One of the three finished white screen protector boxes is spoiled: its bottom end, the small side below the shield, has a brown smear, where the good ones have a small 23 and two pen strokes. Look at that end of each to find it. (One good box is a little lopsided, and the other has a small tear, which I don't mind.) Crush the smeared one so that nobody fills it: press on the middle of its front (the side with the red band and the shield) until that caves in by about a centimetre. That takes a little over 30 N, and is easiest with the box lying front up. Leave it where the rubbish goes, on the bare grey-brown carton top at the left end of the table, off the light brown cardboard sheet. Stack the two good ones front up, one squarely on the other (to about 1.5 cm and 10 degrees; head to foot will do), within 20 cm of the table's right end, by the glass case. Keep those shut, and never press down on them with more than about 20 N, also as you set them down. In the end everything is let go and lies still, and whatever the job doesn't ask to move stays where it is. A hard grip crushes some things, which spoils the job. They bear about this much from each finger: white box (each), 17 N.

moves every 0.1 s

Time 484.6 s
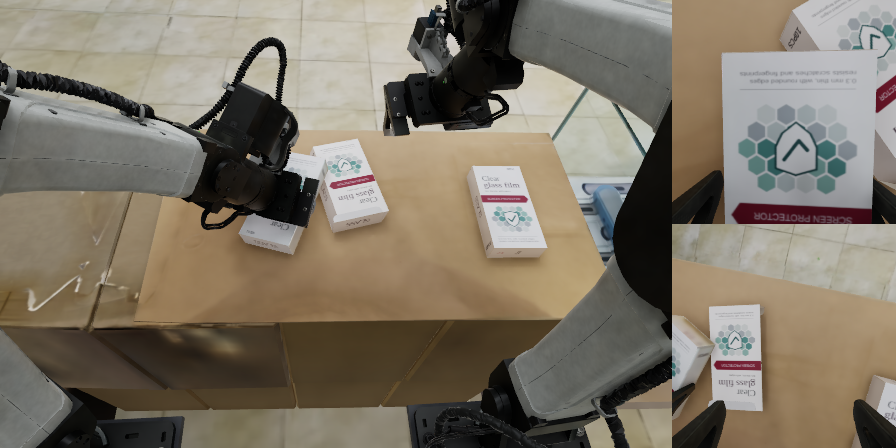C556 R529612364478591536596512527093 L480637349526585546594489468093

L504499500
L504499500499501498495
L504499500499501498495
L504499500499501498495
L504499500499501498495
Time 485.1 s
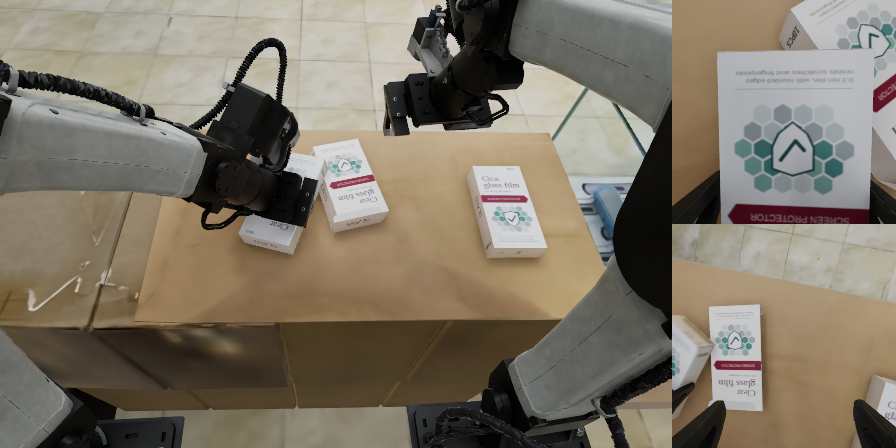C556 R529612364478591536596512527093 L480638349527585545594488468087

L503498500500501498495
L502498501500501499495
L501498501500500499495
L501498502
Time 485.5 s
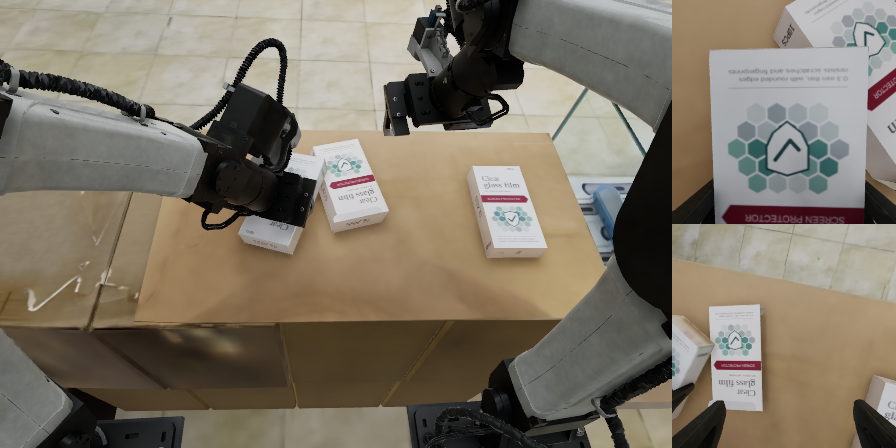C556 R529612364478591536596512527093 L481638348528585545593487467081

L500498502
L500498502
L500498502
L501498502
L501498501
L500498501
hold
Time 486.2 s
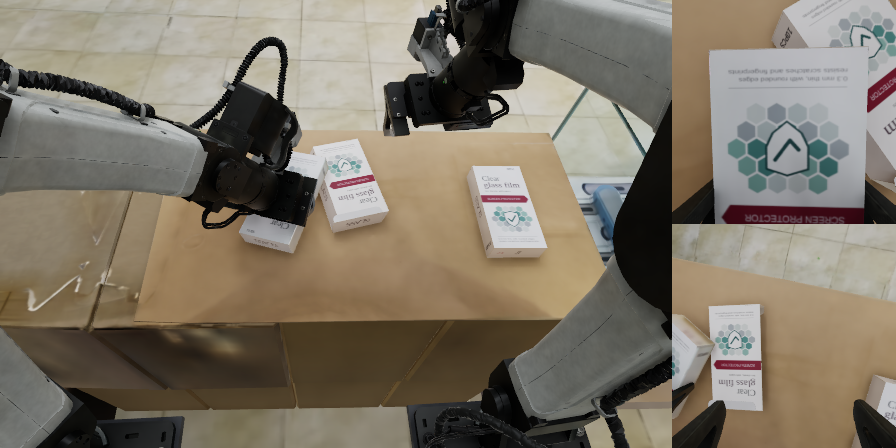C556 R529612364478591536596512527093 L481637349528585545593486467081

hold
R499501500 L499494501502500500500
R498501500 L499488501503499500500
R495503499 L494477501505498500500
R494504499 L488465501508497499500
R490505499 L473465499507495500500
R488507499501501501500 L460473494505494502500
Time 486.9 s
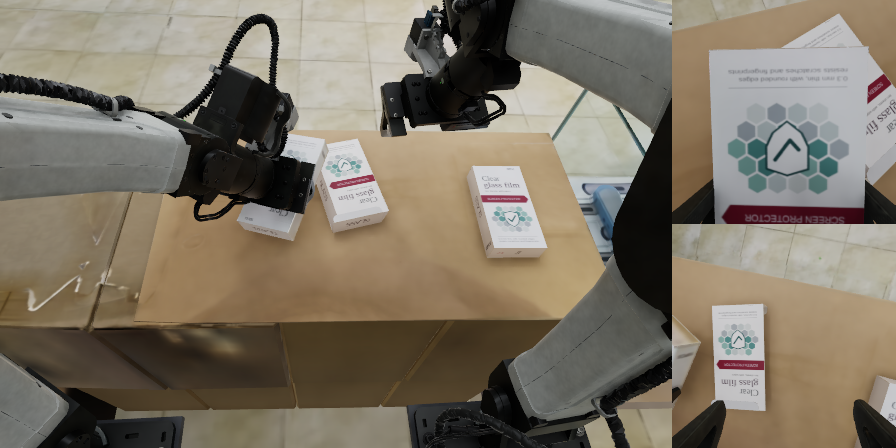C556 R527612364478591536595513527093 L480628351531580552593485467081

R490508499 L456491489500494505500
R490509500 L451507482496494507500
R490506503503502500500 L451511479494495507500
R487505504504502500500 L447510479494495507500
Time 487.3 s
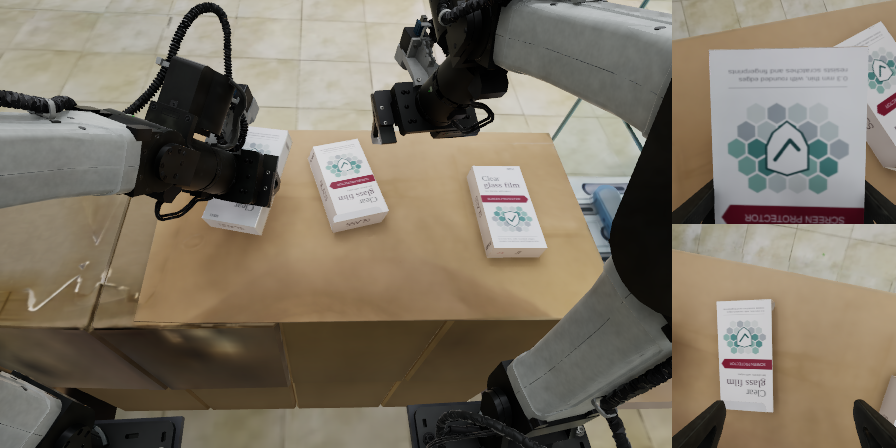C556 R525614363478591534595513527093 L469627350525581554596487474081

R490504504504502500500 L461505482496497505500
R490505504504502500500 L464505482496498505500
R490505504505502500500 L462507481495498505500
R487506504505502500500 L454509480494497505500
